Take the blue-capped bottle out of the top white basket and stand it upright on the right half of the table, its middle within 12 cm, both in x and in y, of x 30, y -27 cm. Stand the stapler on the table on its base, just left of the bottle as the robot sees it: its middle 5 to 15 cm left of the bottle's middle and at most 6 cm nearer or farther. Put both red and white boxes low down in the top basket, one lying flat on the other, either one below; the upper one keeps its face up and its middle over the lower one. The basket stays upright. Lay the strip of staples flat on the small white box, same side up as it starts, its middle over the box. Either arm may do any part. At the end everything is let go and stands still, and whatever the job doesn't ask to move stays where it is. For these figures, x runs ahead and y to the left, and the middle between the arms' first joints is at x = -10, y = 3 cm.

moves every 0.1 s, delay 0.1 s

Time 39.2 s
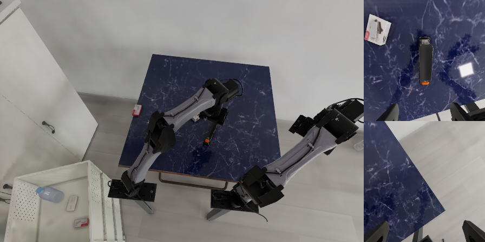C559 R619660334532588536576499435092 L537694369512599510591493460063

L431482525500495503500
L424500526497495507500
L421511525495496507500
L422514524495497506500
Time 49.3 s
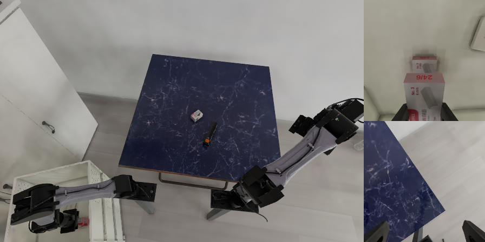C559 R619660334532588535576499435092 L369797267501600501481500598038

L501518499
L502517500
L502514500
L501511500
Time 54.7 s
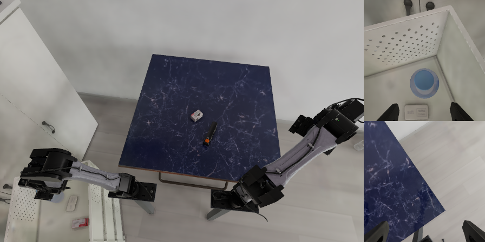C559 R619660334532588535576499435092 L334757300431572502503500600063

L500497500
L500497499
L500497500
L500497500
L500497499
L500498499
L500498499
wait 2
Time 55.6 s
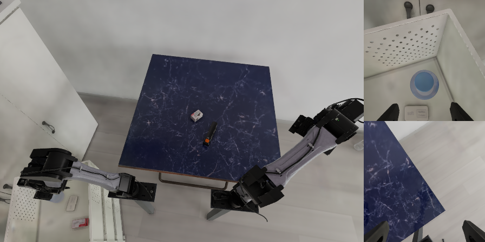C559 R619660334532588535576499435092 L333756300430571502503500600063

hold
L502501500
L502502500
L493508499
L484515498
L480520499
L485531499500500497500
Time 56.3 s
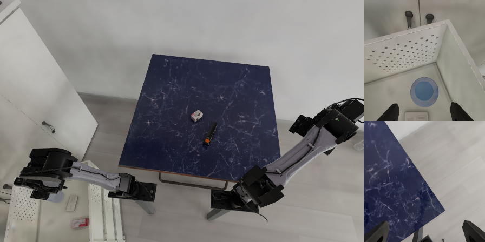C559 R619660334532588535576499435092 L328753300427568502503500600063

L498537499500500494500
L501534498500500494500
L501527498500500495500
L501523498500500496500
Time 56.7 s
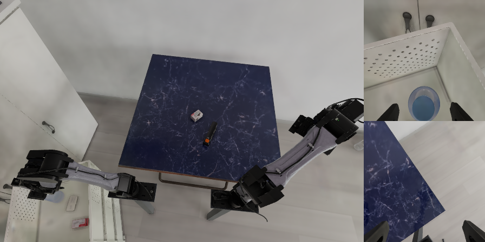C559 R619660334532588535576499435092 L324757301427569502503500600063

L504523498500500495500
L507524498500500495500
L508524498500500495492
L508524498500500495492
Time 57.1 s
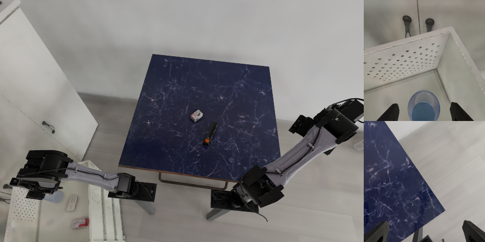C559 R619660334532588535576499435092 L323757301427568502503500600061

L508524498500500495484
L507520498500500496484
L503510498500500498484
L499501499500500500484
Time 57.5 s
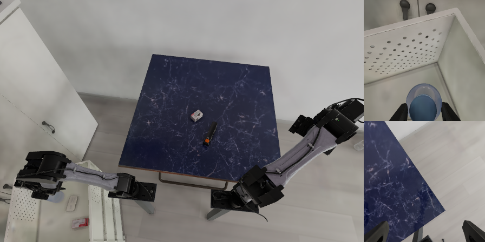C559 R619660334532588535576499435092 L325763300430571502503500600039

L498498500500500500484
L499499500500500500484
L499499500500500500484
L499499500500500500492
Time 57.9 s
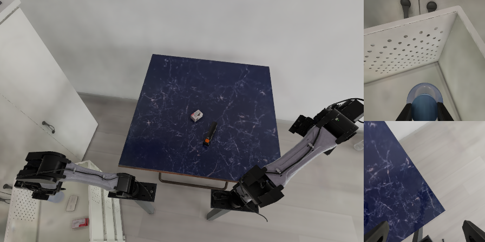C559 R619660334532588535576499435092 L325764300430572502502500600031

L499499500500500500492
L499488500500500501492
L500478500
L502459501500502500490
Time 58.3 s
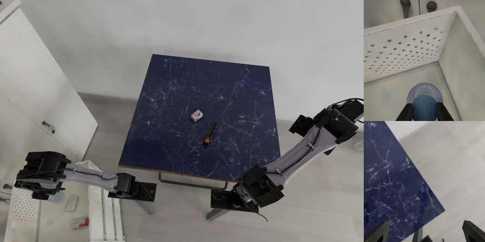C559 R619660334532588535576499435092 L325764300430572502502500600031

L504440502
L512418507500504503490
L515401511500506507490
L522395518501508510490
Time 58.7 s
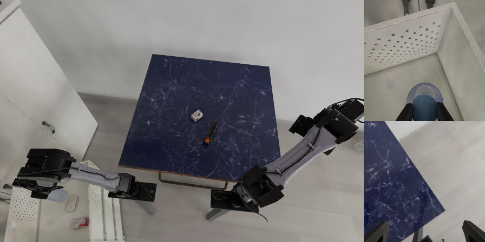C559 R619660334532588535576499435092 L331754300437578502504500600031

L528399523501508510490
L539410527501509508490
L547421532501509505490
L554428533501510504490
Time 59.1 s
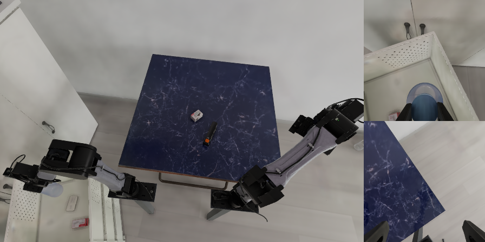C559 R619660334532588535576499435092 L340726304433574506510500600031

L556431531501509504490
L558432530501509504490
L558434529501509504490
L560437528501510504490
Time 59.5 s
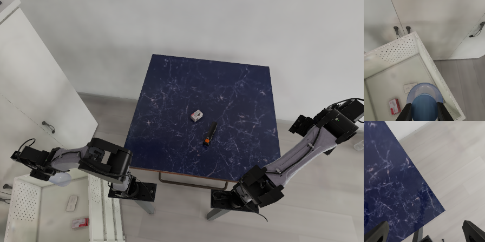C559 R619660334532588535576499435092 L358707314434574514521500598031

L561438526501511503490
L561436527502512504490
L560432527503513506490
L561433529504516507490
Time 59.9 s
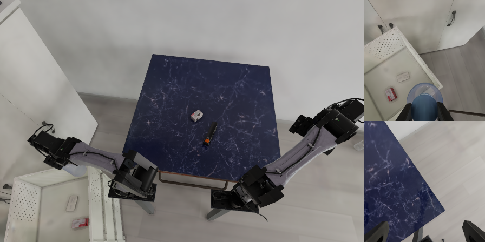C559 R619660334532588535576499435092 L378693324440576524537500593031

L564438528504519507490
L567447527504523506490
L570453527504526505490
L572459525504530504490
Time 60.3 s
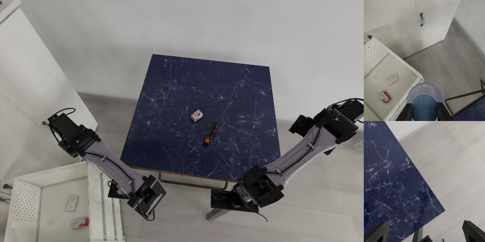C559 R619660334532588535576499435092 L400678335448575540562500579031

L572462524505533504490
L572465520507535504490
L573467518508535503490
L572468514509534503490
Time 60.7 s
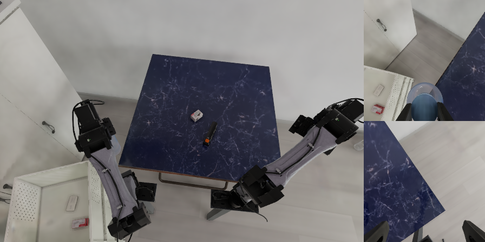C559 R619660334532588535576499435092 L426671344471577557590500544031

L569468512509533502490
L565468508510529501490
L562467506510525500490
L564467505510524499490
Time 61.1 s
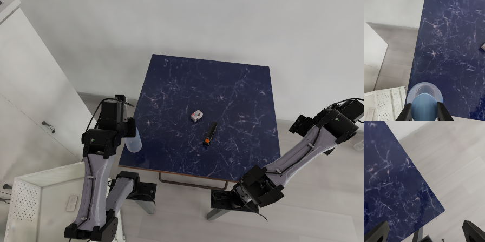C559 R619660334532588535576499435092 L453667347501576565600501498031

L566467506509522497490
L567465504510520496490
L568463503510519494490
L570462502510519493490
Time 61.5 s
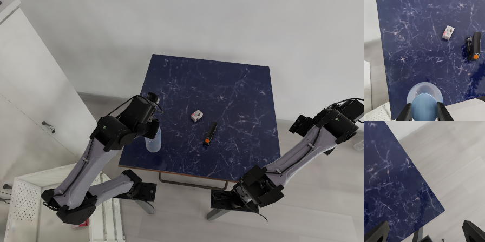C559 R619660334532588535576499435092 L478663346522578558592503462031

L572460502510519491490
L575458502510519490490
L580457503510519489490
L585457503509520488490
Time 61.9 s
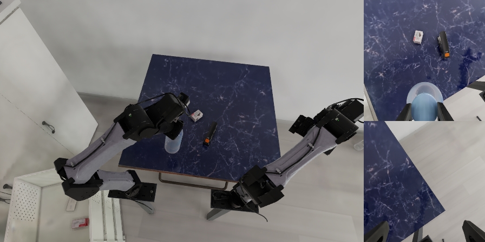C559 R619660334532588535576499435092 L501659344534580549579503439031

L588457502509522487490
L589458503508522486490
L589460504508522486490
L588465512507519486490
